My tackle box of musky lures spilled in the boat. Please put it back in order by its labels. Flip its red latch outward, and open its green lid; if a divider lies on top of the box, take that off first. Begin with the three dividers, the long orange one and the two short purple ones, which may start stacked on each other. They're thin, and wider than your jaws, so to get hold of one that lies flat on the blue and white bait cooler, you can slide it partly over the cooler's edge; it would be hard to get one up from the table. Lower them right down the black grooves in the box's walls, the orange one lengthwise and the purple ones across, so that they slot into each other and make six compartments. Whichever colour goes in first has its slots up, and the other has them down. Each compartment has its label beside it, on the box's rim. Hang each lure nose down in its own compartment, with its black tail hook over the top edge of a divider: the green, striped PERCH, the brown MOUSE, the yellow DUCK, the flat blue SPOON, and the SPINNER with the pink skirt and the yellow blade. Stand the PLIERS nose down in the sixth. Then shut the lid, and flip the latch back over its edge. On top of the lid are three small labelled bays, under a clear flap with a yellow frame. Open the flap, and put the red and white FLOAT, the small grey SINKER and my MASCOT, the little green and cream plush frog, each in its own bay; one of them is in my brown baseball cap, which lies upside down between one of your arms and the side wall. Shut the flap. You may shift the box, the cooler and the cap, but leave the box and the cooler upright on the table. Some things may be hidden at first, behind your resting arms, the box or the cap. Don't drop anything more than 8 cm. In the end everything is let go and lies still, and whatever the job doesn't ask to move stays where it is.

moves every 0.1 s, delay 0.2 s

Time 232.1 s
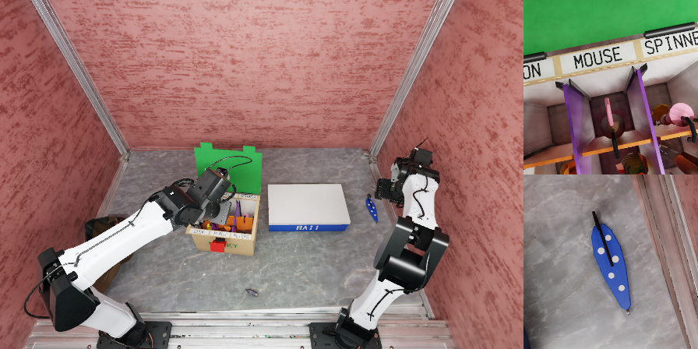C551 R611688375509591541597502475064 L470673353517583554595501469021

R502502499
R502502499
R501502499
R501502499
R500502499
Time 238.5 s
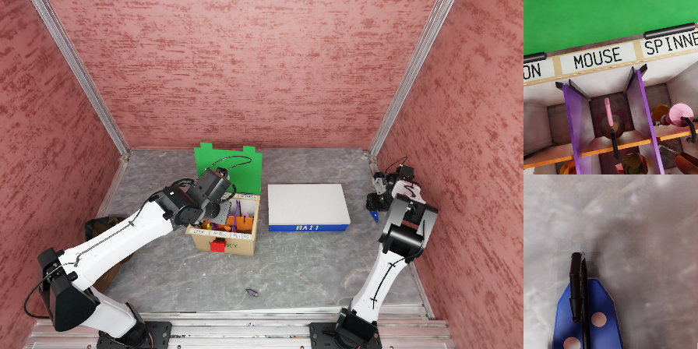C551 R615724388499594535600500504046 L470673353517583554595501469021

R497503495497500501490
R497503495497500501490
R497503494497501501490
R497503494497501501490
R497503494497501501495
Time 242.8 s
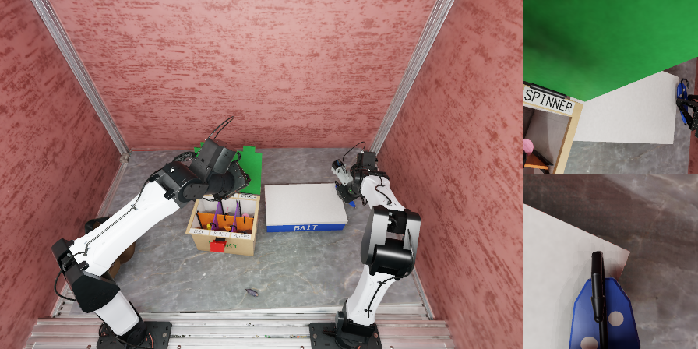C551 R571700391490587549582479553032 L490648362546569556570433525033

R437401521545472495500 L514475506477479467500
R438399515546473496500 L506489503483487480500
R435397510547473497500 L501498502488492489500
R433396503548472498500 L499503501493496495500
R435395497548473500500 L498504501495498498500
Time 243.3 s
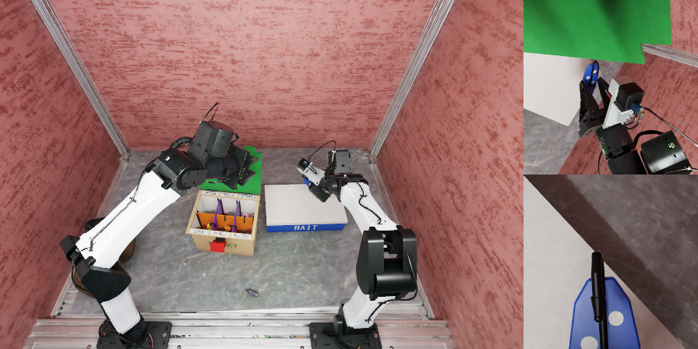C551 R544685388474575561557461572032 L497637364558560555531421553033

R438394490548474502500 L498504501497498499500
R439393484548474503500 L497504502
R449400485545478505500 L497503502
R460406488541481506500 L498503501
R477418499535488507500 L499503501
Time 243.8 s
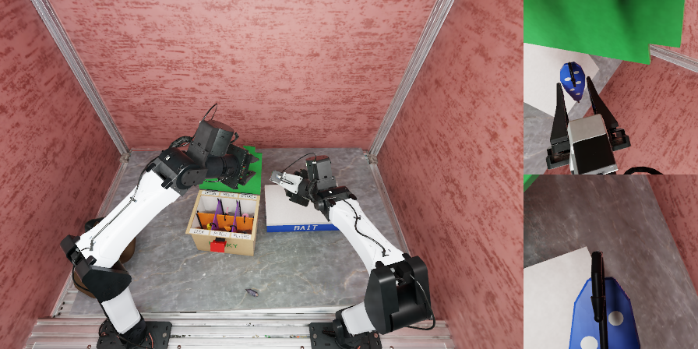C551 R519670376454559566530440574032 L497637364558561554528422557033

R487427507531493508500 L500503500
R492432510528496509500 L500503500
R493434510526497509500 L500502500
R493432510526497510500 L500502500
R493431510526497510500 L500502500
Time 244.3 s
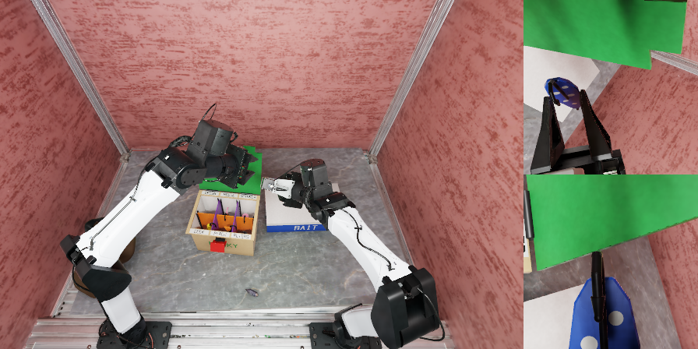C551 R515667374450555567523434572032 L496637364558561554528423557033

R493435511525497510500 L500502500
R494444511522498508500 L500502500
R495457513518499507500
R497467513514500505500
R497473511511500504500
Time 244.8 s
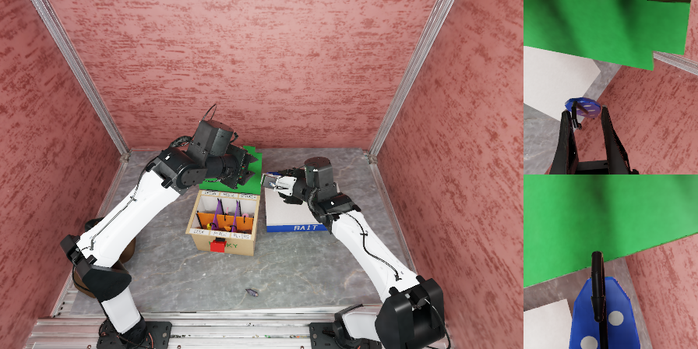C551 R514657373445543572524426563032 L496638364558561554528423557033

R498479509509501503500
R498486506506501502500
R500493504503501501500
R501498503
R502500502
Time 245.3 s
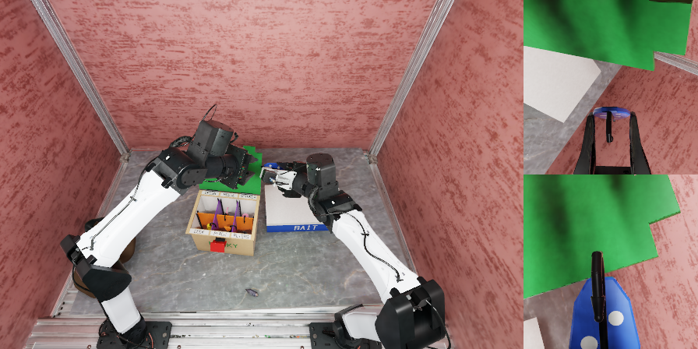C551 R513650376443534575527422556032 L496638364558561554528423557033

R501502502
R501503501
R501503501
R501503501
R501503501
R500503501
R500503500
R500502500
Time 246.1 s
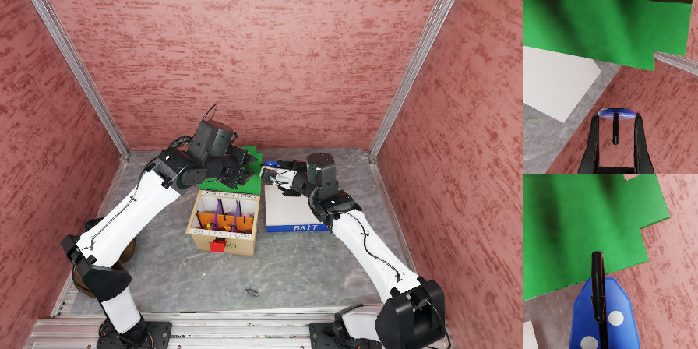C551 R513649376443534575527421556032 L496638364558561554528423557033

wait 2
L503501503
R500502499 L505503506501500499500
R500502499 L509507510502499499500
R500502499 L512507512503498498500
L514508514503497497500
L515508516504497497500
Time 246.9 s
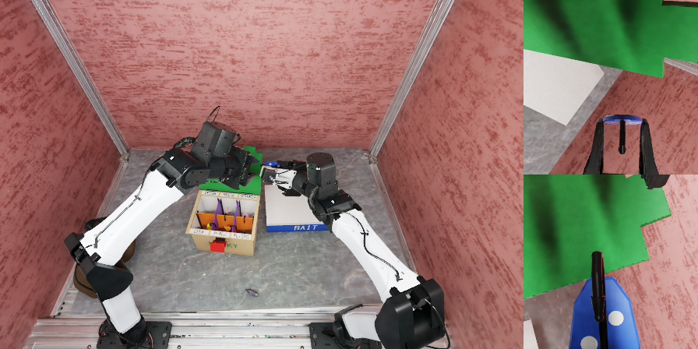C551 R513649376444534575527421556032 L498641366557562554529424558033

L513506514503496497500
L511503512503496497500
L507498507502497496500
L505495503502498497500
L504494501502498497500
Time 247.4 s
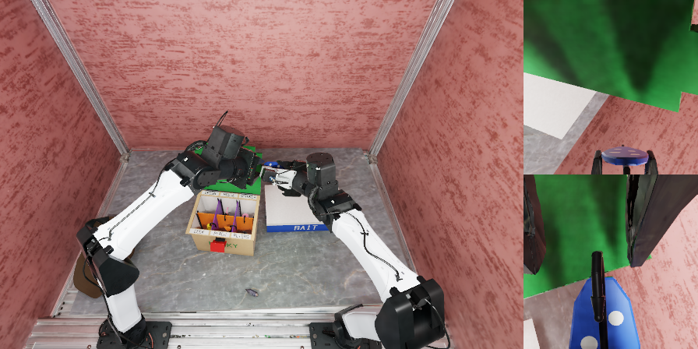C551 R513650376444534575527422556032 L501646371556561556528423557033

L504493501502498497500
L503494500501498497500
L503494500501498498500
L503495499
L502495499
